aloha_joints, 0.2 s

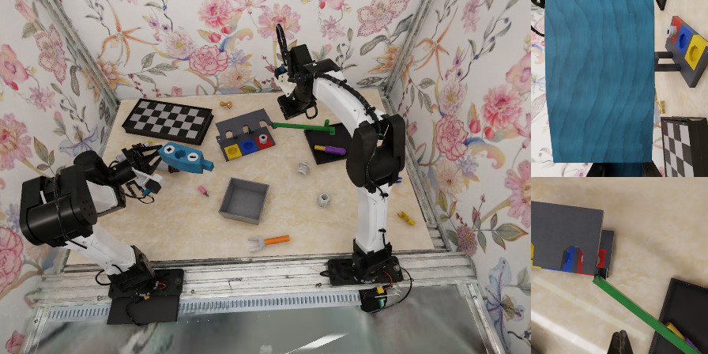R joints 20 116 110 -57 -4 -6, 457 -127 187, 40 22 -89, 44 -90 -2, 0. L joints 22 94 26 62 74 96, 342 266 172, 60 -80 -3, -2 3 -100, 24. Camera -183 -39 834, 53 0 -85, -5 -100 -3
[0.384, 1.644, 0.455, 1.075, 1.298, 1.679, 0.26, 0.345, 2.018, 1.920, -1.003, -0.069, -0.107, 0.00]

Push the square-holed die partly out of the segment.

[0.384, 1.644, 0.455, 1.075, 1.298, 1.678, 0.00, 0.203, 2.174, 2.128, -1.191, -0.025, -0.119, 0.00]
